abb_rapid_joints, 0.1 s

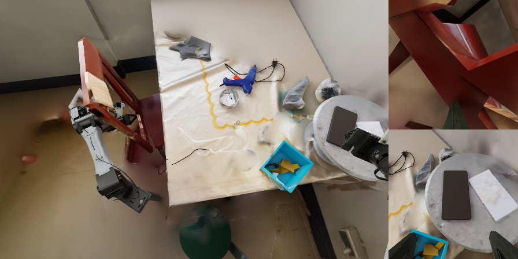R joints -2 104 108 -46 -3 -3, 502 -315 289, 74 3 -68, 5 -100 1, 91. L joints 59 177 96 13 63 11, 357 612 -232, 86 -31 -41, 11 -66 74, 0. Camera 94 32 801, 33 19 -92, 50 -86 0
T_ROB_R: MoveAbsJ [-1.6,104.1,107.7,-46.4,-2.6,-3.4], vmax, fine, tool0;
T_ROB_R: g_MoveTo 91.1;
T_ROB_L: MoveAbsJ [59.0,176.6,96.5,12.7,63.5,10.6], vmax, fine, tool0;
T_ROB_L: g_MoveTo 0.0;

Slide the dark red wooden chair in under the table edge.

T_ROB_R: g_MoveTo 92.2;
T_ROB_L: MoveAbsJ [53.5,179.0,99.3,12.9,69.1,10.6], vmax, fine, tool0;
